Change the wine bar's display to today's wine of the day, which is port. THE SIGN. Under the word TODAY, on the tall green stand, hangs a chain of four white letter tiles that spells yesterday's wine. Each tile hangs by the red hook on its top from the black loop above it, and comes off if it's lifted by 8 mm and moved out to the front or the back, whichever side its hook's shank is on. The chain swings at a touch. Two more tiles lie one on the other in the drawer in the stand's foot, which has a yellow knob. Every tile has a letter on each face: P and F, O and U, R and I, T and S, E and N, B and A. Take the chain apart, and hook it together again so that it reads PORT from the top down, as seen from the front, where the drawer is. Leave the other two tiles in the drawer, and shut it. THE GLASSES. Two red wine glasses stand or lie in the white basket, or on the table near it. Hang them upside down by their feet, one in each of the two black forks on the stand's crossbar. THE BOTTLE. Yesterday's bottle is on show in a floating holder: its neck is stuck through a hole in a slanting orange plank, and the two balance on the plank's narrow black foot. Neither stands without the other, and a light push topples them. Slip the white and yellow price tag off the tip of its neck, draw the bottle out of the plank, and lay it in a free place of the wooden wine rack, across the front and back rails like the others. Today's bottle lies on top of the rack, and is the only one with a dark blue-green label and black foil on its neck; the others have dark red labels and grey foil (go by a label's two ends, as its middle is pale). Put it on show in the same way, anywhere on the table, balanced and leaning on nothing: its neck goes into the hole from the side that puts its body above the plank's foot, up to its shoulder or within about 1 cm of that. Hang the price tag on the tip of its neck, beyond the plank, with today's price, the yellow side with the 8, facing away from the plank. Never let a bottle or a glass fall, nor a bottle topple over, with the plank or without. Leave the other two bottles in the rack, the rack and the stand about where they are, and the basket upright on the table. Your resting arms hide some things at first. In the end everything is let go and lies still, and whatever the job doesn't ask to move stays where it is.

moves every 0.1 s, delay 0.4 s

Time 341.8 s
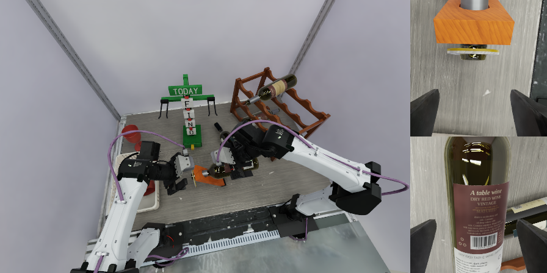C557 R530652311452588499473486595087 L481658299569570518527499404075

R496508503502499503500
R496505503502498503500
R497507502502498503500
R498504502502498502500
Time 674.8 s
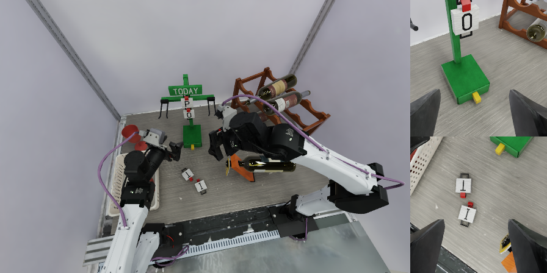C557 R510629320440564549574519565069 L470632331541507591591499459072

R485528488492506496500 L504485479501509502500
R487533488492506494500 L506485481502508502500
R489534488492507494500 L506487483502507501500
R488541485491507493500 L504488485501506501500
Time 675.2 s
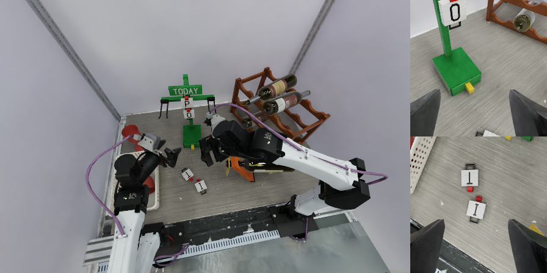C557 R503639317445571545577522559069 L469633326549510587587498451072

R491536486493506493500 L502488487501505501500
R494540487493506492500 L503488489501504501500
R497543487494505491500 L504488492502503502500
R498551486493505489500 L504488493502502502500
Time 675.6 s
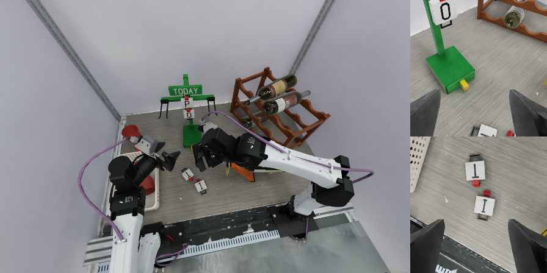C557 R499648313450577541581524554069 L469631322554509584584498446072

R500547487494504490500 L503487494502502502500
R502549486494504489500 L503487494
R505548484494504489500 L503488494
R506550482493503488500 L502494496
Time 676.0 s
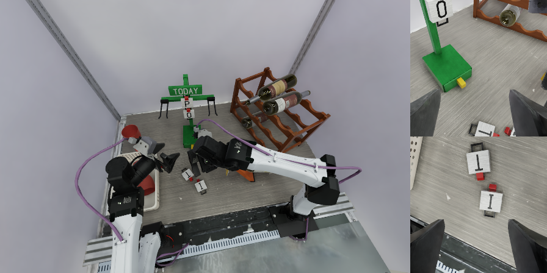C557 R496657310456582537584523549069 L469632321556510583583498444072

R507544484494502489500 L501501498
R509543484494502487500 L500503500
R509538484494501488500 L500503501
R509536484494501487500 L500502501
